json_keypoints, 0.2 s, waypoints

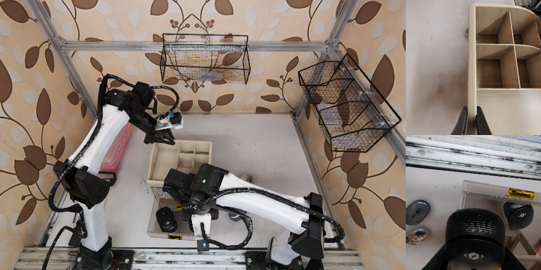R 100 -34 199, 4 10 -99, -11 99 10, 59. L 334 63 278, -5 -63 -77, -100 7 0, 9. Camera -129 -58 883, 63 1 -78, 1 -100 -1
{"right": {"points": [94.9, -46.6, 318.6, 104.1, -73.1, 195.4, 95.5, 5.0, 203.3]}, "left": {"points": [339.4, 139.2, 371.3, 319.2, 64.5, 278.4, 348.2, 62.4, 278.3]}}

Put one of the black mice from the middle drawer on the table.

{"right": {"points": [100.1, -84.9, 315.4, 107.0, -106.5, 192.1, 104.7, -34.2, 200.8]}, "left": {"points": [338.5, 138.7, 371.7, 322.3, 64.2, 278.3, 345.1, 62.7, 278.4]}}
